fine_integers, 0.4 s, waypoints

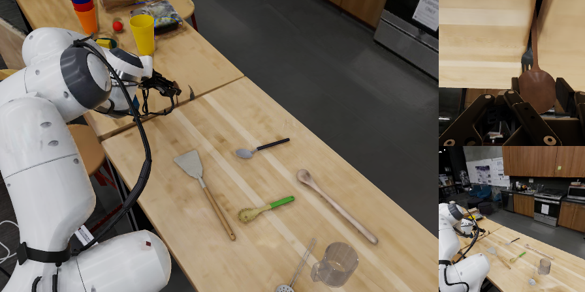R 580 518 79, 72 -16 -67, 20 98 -2, 48. Camera -12 -292 919, 46 47 -75, 71 -71 0
58021,51774,7941,2266,22995,-1243,4765

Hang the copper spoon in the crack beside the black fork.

59672,51848,3092,2286,23078,-887,809
